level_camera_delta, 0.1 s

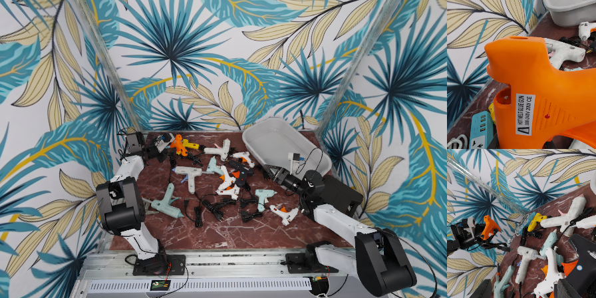R 200 667 441, -73 6 68, 46 79 42, 56. L -238 691 578, 63 41 66, 57 34 -75, 29. Camera 878, 1 78 63, 100 -1 0

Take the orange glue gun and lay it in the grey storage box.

R474478492500486511499 L547461498522513489471
